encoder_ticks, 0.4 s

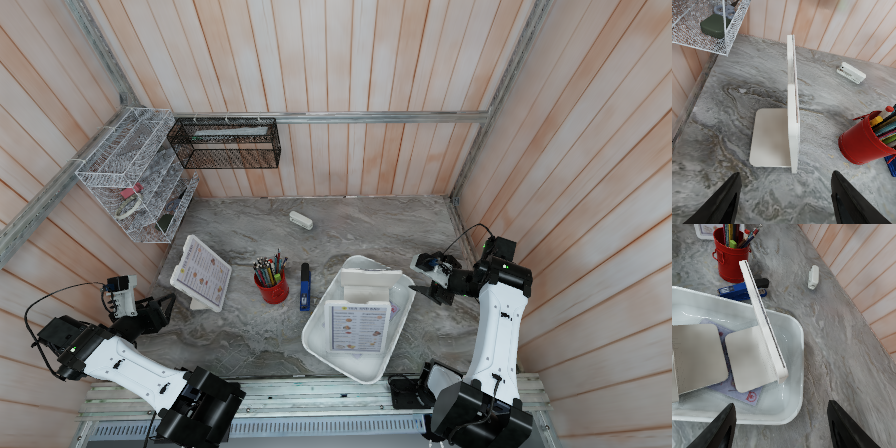R joints -27 62 65 -78 -53 -94, 225 -269 253, 50 64 -58, 87 -40 29, 66. L joints 67 45 43 -63 58 45, 189 386 214, 87 -11 -48, -1 -98 22, 65. Camera -119 -61 883, 63 0 -77, -2 -100 -1
1738,2754,2782,1161,1448,983,66,2814,2556,2538,1335,2710,2565,65

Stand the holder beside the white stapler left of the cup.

1738,2754,2782,1161,1448,983,66,2815,2554,2545,1284,2722,2566,66
